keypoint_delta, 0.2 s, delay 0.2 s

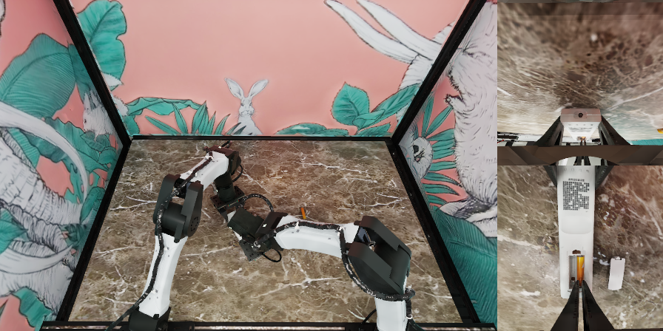R 24 845 359, -11 95 30, 85 -6 52, 5. L -51 864 475, 18 93 -33, 86 2 52, 48. Camera 881, 0 78 63, 100 0 0

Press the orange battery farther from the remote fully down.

R556475566482504474533507485 L500506500481503494511503513
